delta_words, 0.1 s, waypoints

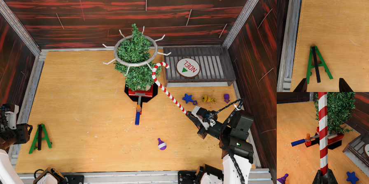R 191 699 255, -70 35 63, 60 -20 78, 10. L -463 717 210, -6 82 57, 100 0 9, 42. Camera 924, -1 89 46, 100 2 0

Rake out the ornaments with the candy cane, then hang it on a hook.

R left 2 down 6 away 4 tipaway 1 close 10 L up 1 tipleft 1 close 1
